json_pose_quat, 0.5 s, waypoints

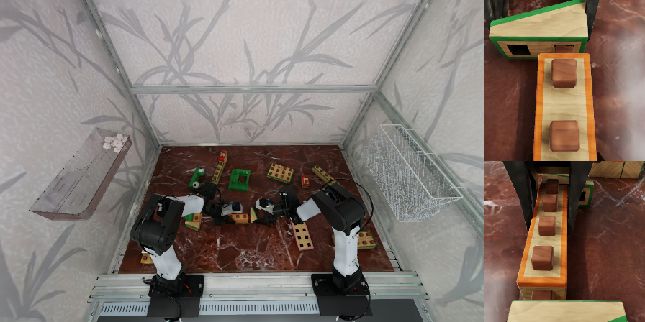R 280 -1 20, 1 93 -38, 100 0 2, 63. L 263 99 19, 0 -70 -72, -100 0 0, 31. Camera -116 56 886, 64 0 -77, -1 -100 -1
{"right": {"position": [0.280, -0.001, 0.020], "rotation": [0.387, -0.584, -0.590, -0.401], "gripper": 0.063}, "left": {"position": [0.263, 0.099, 0.019], "rotation": [0.266, 0.655, -0.655, 0.266], "gripper": 0.031}}

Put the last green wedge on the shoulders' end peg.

{"right": {"position": [0.278, 0.016, 0.027], "rotation": [0.390, -0.569, -0.596, -0.410], "gripper": 0.021}, "left": {"position": [0.254, 0.105, 0.005], "rotation": [0.263, 0.667, -0.655, 0.238], "gripper": 0.000}}
